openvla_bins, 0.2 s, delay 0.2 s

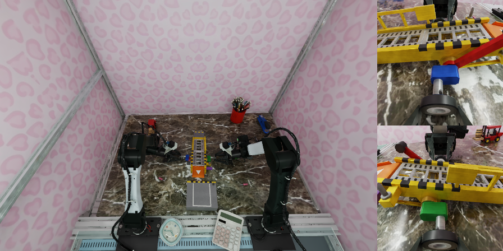R 172 195 949, -94 22 27, 5 -68 73, 39. L -61 191 962, 94 28 20, -5 69 -72, 39. Camera 876, -2 -65 -76

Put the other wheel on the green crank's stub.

128 128 128 128 128 128 77 129 126 128 128 128 128 77
